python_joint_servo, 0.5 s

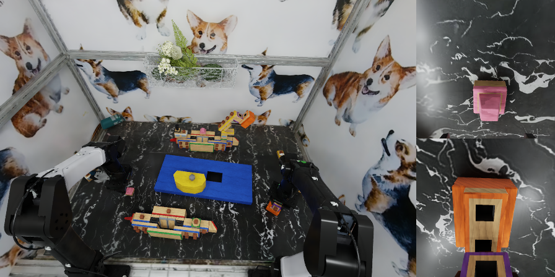R joints -9 88 60 -64 -1 26, 243 -338 77, -5 0 -100, -54 -84 2, 32. L joints 0 101 71 -61 1 -89, 309 295 67, -1 -2 -100, 100 -3 -1, 53. Camera -49 -51 803, 65 0 -76, 2 -100 2
right.servo_j([-0.149, 1.531, 1.044, -1.121, -0.012, 0.451])
right.gripper.move(0.032)
left.servo_j([-0.009, 1.767, 1.247, -1.059, 0.016, -1.547])
left.gripper.move(0.053)

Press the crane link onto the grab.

right.servo_j([-0.160, 1.509, 1.042, -1.099, -0.022, 0.476])
right.gripper.move(0.000)
left.servo_j([-0.005, 1.739, 1.225, -1.056, 0.006, -1.564])
